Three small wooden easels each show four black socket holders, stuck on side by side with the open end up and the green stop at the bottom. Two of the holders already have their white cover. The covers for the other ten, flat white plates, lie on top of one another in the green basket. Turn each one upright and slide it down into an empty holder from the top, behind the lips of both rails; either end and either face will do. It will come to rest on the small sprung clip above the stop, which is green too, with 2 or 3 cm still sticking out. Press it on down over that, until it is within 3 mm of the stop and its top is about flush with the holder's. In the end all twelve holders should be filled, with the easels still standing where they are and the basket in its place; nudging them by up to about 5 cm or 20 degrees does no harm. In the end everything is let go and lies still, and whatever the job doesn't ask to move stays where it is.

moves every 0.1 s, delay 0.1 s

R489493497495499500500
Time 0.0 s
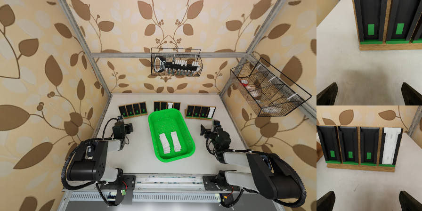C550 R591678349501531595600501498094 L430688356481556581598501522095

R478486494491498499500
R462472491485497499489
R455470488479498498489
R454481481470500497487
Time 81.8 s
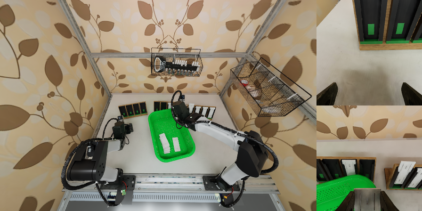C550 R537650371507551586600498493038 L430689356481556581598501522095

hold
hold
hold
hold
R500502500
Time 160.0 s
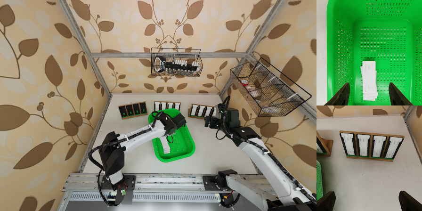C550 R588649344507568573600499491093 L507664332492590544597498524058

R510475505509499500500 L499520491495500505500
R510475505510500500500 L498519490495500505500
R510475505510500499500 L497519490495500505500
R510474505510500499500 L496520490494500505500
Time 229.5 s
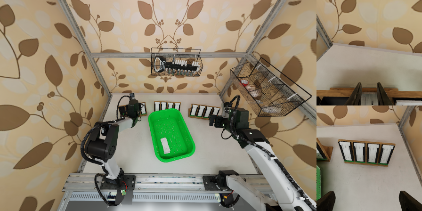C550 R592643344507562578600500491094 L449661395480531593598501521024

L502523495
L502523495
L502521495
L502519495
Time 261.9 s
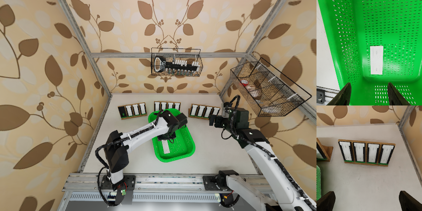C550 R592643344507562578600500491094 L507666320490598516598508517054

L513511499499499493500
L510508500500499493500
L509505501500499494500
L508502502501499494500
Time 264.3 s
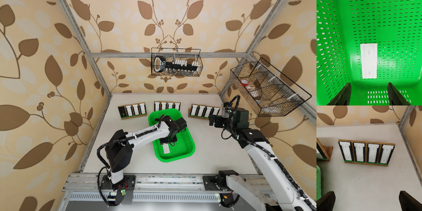C550 R592643344507562578600500491094 L512675318496599513598501517054

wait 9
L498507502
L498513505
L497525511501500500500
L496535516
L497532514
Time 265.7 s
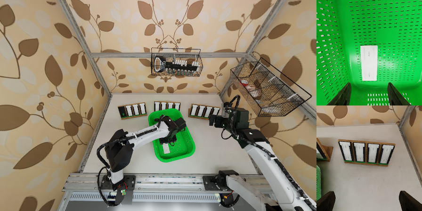C550 R592643344507562578600500491094 L511678320497599513598501518054

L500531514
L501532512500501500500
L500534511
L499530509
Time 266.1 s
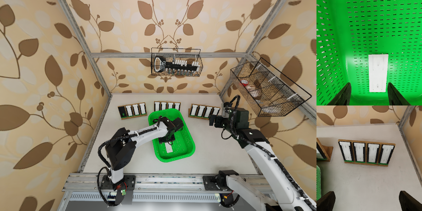C550 R592643344507562578600500491094 L510684323498599514598499519054

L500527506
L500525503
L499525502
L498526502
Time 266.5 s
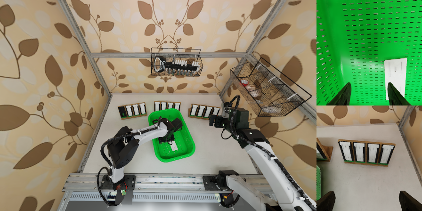C550 R592643344507562578600500491094 L510688325499599515598498519054

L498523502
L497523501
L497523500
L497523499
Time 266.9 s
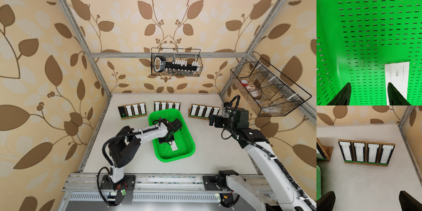C550 R592643344507562578600500491094 L510690325499599515598498519054

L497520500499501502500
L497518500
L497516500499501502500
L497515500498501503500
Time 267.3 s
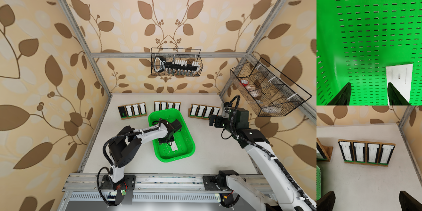C550 R592643344507562578600500491094 L510692325499599515598498519054

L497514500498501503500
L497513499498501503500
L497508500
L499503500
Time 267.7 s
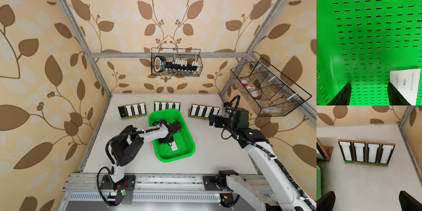C550 R592643344507562578600500491094 L510695325497599514598500519054

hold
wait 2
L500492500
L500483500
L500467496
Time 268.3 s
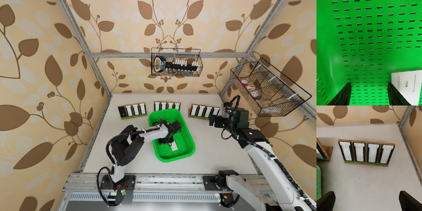C550 R592643344507562578600500491094 L509696325496599513598501518054

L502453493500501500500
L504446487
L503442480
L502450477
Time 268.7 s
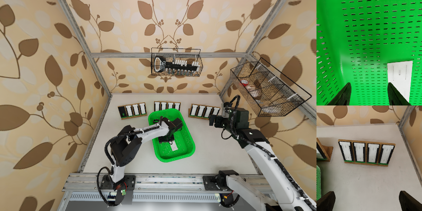C550 R592643344507562578600500491094 L510687325495599512598502518054

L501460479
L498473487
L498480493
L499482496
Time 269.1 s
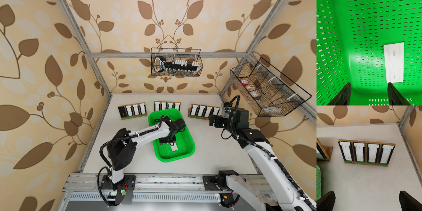C550 R592643344507562578600500491094 L510680320495599511599503516054

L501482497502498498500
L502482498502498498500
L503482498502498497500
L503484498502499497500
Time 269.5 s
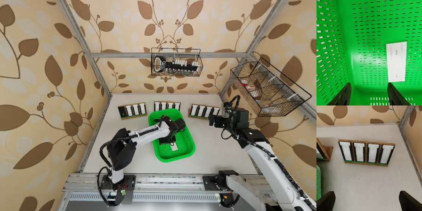C550 R592643344507562578600500491094 L510679319494599511598504518054

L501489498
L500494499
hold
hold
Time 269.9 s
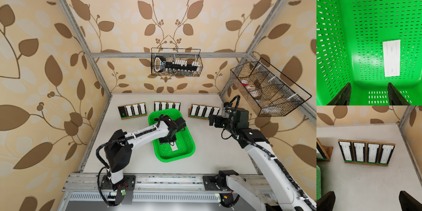C550 R592643344507562578600500491094 L510675319496599513598501518054

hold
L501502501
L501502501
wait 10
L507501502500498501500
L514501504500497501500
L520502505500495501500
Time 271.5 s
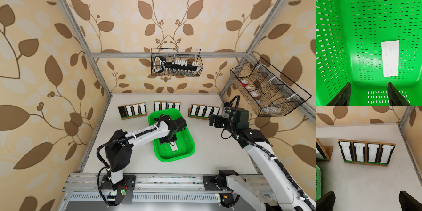C550 R592643344507562578600500491094 L512675320497599513598500519054

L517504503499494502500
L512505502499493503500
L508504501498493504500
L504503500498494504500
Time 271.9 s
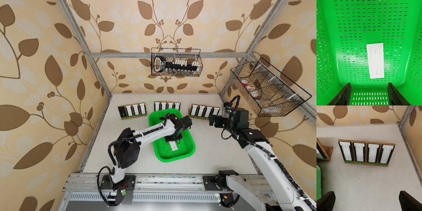C550 R592643344507562578600500491094 L520675322498599514597498523054

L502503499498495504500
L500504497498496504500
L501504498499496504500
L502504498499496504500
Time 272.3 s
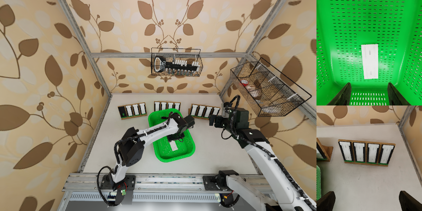C550 R592643344507562578600500491094 L523675323497599514596499527054

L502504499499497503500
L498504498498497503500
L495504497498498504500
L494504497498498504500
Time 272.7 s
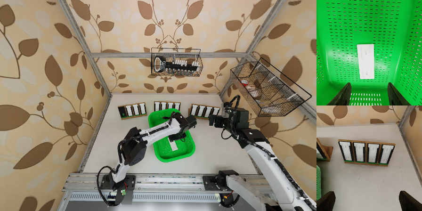C550 R592643344507562578600500491094 L526675324497599514596499528054

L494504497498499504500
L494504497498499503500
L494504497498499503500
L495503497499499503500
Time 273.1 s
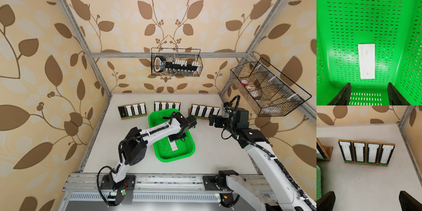C550 R592643344507562578600500491094 L525675324496599514596500529054

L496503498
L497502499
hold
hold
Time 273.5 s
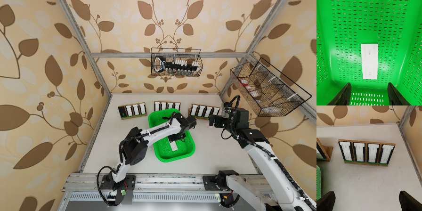C550 R592643344507562578600500491094 L524676323494599512595502530054

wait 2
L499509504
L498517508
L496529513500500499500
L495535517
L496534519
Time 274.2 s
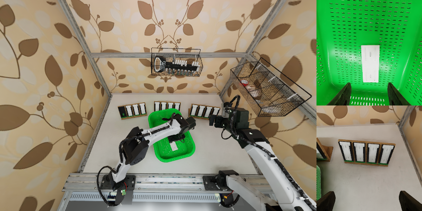C550 R592643344507562578600500491094 L523680323493599512595503530054

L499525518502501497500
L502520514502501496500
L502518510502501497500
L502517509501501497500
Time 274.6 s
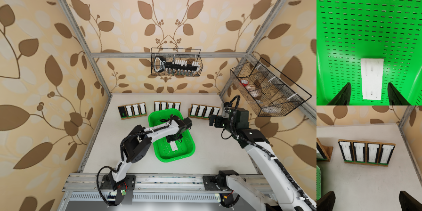C550 R592643344507562578600500491094 L522688327493599512595503531054

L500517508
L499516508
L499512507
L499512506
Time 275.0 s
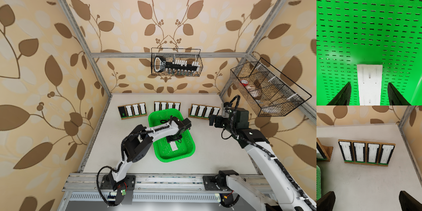C550 R592643344507562578600500491094 L522691328494599513595502531054

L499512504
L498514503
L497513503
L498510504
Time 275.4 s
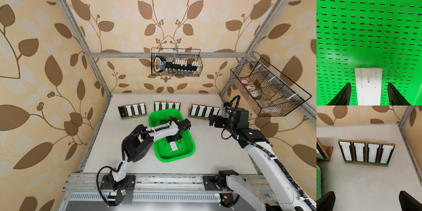C550 R592643344507562578600500491094 L523694328494599513595501531054

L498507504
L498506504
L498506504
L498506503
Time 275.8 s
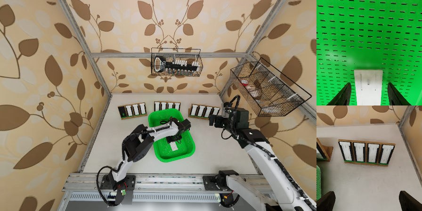C550 R592643344507562578600500491094 L523694328495599514595501530054

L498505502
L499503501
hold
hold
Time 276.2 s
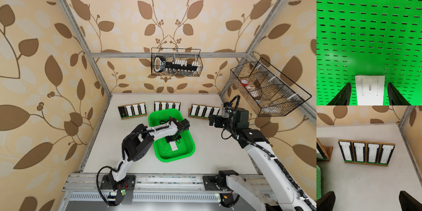C550 R592643344507562578600500491094 L522696329495599514595501530054

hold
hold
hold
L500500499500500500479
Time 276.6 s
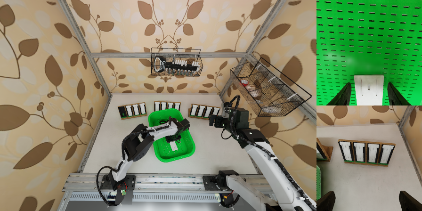C550 R592643344507562578600500491094 L522696329495599513595500530054

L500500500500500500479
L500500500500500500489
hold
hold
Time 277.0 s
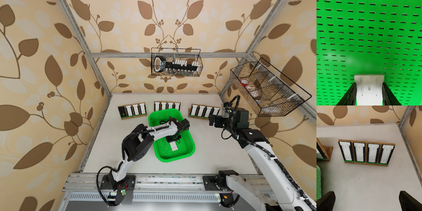C550 R592643344507562578600500491094 L522696329495599513595500530038

hold
L500486500500500500506
L499473500
L498453501501500501500
L497435503503500500500
L491422504506500500500
L482416503508501502500
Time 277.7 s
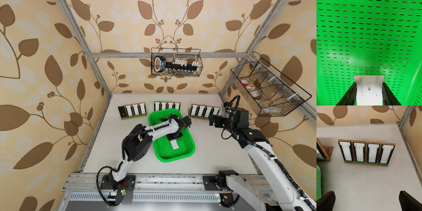C550 R592643344507562578600500491094 L523687330495599513595501530038

L481432502507501502500
L466438508511501503500
L451445512513501505500
L444453516515501505500
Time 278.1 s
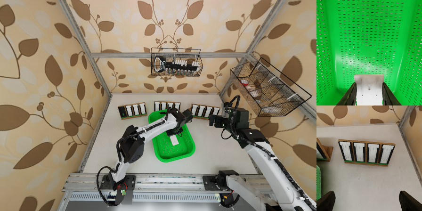C550 R592643344507562578600500491094 L519670332494598519596500529038

L444458518517501505500
L449466518517502504500
L468474515514503503500
L470477517515503502500
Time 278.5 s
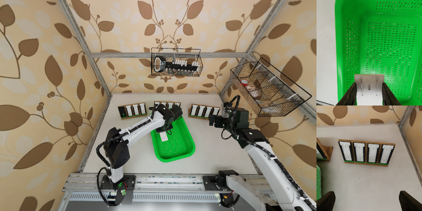C550 R592643344507562578600500491094 L502662335488595528596503529038

L469478520516503501500
L460478521517502501500
L469475519516502500500
L471474521517502500500
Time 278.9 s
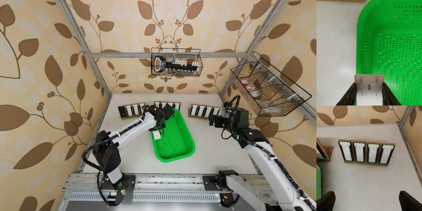C550 R592643344507562578600500491094 L490661338486593535596504528038

L469477521518503501500
L462479522518503502500
L470478520516502501500
L472475522518502501500
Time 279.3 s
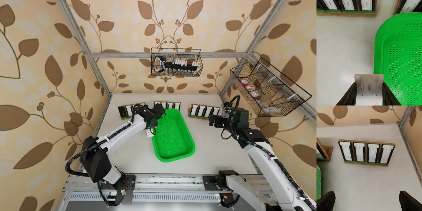C550 R592643344507562578600500491094 L479660342485589543596504527038

L470477523519503501500
L462479522519503502500
L470476521517502501500
L473473523519502501500
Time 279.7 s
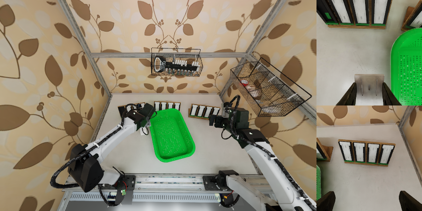C550 R592643344507562578600500491094 L468659345483584551597503526038

L472474524519503501500
L464476524520503502500
L473475521518502501500
L477473523519504500500
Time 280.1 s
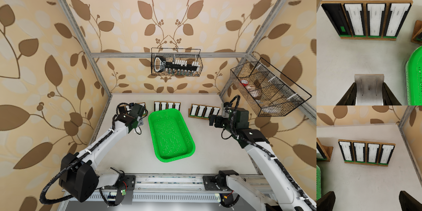C550 R592643344507562578600500491094 L456658349481579558596504526038

L476473524519505500500
L468473525520505501500
L476472522519504500500
L479469523520506501500
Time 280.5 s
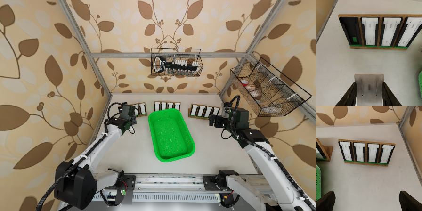C550 R592643344507562578600500491094 L445658353479574565596504526038

L480469524520506501500
L477469523520505501500
L479468522520504501500
L488467520519505501500
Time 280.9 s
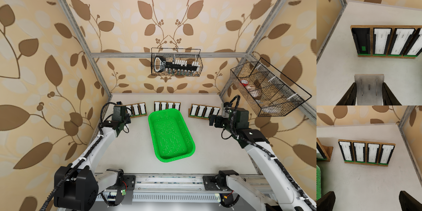C550 R592643344507562578600500491094 L436658356480568570597503525038

L492467519518505501500
L493467517517504501500
L492468515516503501500
L493469514516503501500
